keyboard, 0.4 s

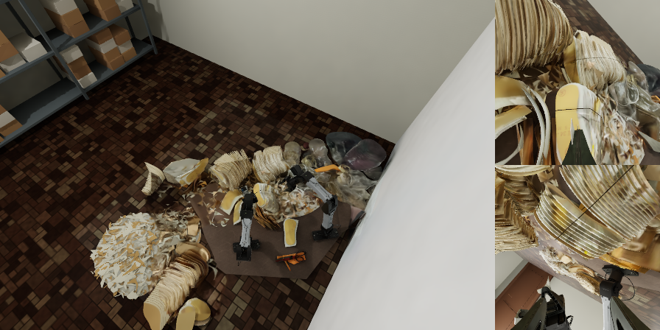R 261 1688 919, -70 72 -5, 56 50 -66, 61. L 31 1680 862, 16 46 87, 86 -50 10, 1. Camera 1973, 0 83 55, 100 0 0

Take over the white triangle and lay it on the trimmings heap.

R> r1 L> x1
